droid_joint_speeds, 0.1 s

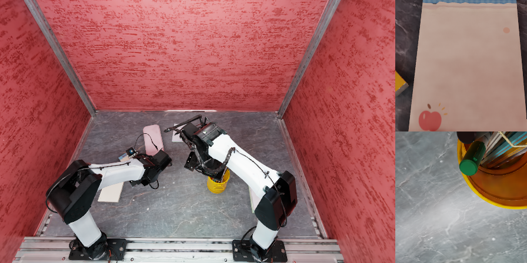R joints 44 98 97 -87 1 64, 233 -95 197, 3 -2 -100, -37 -93 1, 93. L joints -38 101 56 -38 -45 -79, 317 203 64, 51 49 -71, 69 -72 -1, 92. Camera -114 -62 882, 63 0 -78, 1 -100 1

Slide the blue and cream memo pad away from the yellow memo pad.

[0.00, 0.00, 0.00, 0.00, 0.00, 0.00, 0.00, 0.05, 0.08, -0.15, 0.37, 0.01, 0.15, 0.00]
